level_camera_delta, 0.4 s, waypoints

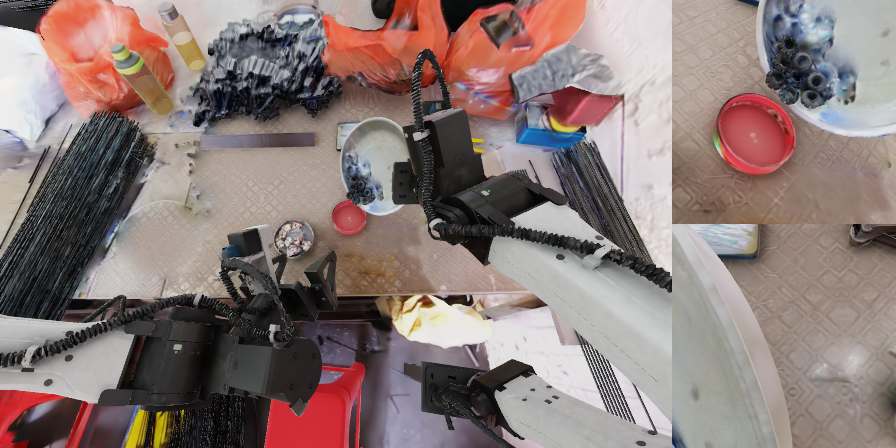R 115 426 290, 0 70 71, 100 1 0, 7. L -76 420 130, 34 43 84, 88 -45 -13, 94. Camera 593, -6 91 41, 100 6 0

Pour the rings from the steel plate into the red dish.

R498497487509506484493 L500500500500500500500
